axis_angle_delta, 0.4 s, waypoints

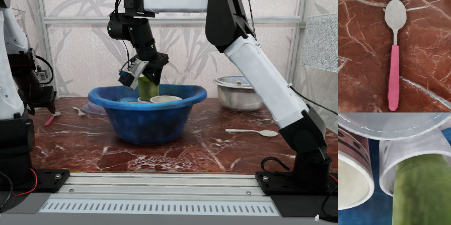R 312 32 163, 41 -20 -89, 62 78 11, 5. L 332 418 57, 58 11 -81, 18 -98 0, 61. Camera -438 -30 303, 95 3 -31, 3 -100 0

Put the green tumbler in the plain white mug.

right position: 1.2 0.0 -2.5; rotation: 0.24 0.35 0.91 1.7; gripper: 0.0
left position: 1.1 0.2 0.7; rotation: 0.15 -0.93 -0.33 3.6; gripper: 6.2
